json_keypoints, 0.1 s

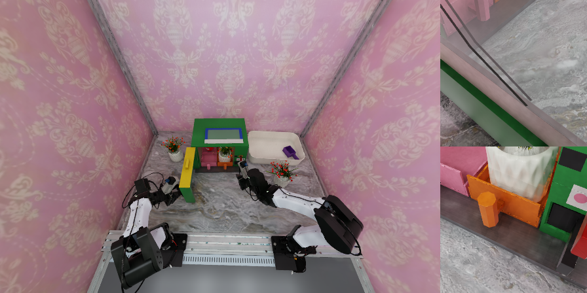R 319 -63 122, 73 41 -54, 50 -87 1, 37. L 228 267 110, 56 -65 -51, -75 -66 2, 45. Camera -100 40 889, 63 2 -78, 2 -100 0
{"right": {"points": [230.7, -112.6, 187.0, 304.4, -38.4, 121.5, 332.7, -87.7, 122.1]}, "left": {"points": [160.7, 345.9, 170.8, 203.6, 246.1, 110.4, 252.1, 288.8, 109.0]}}

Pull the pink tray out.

{"right": {"points": [243.4, -80.8, 177.1, 315.6, -4.2, 113.0, 344.8, -52.0, 113.4]}, "left": {"points": [159.6, 347.4, 172.5, 202.5, 247.5, 112.1, 251.3, 290.5, 110.6]}}
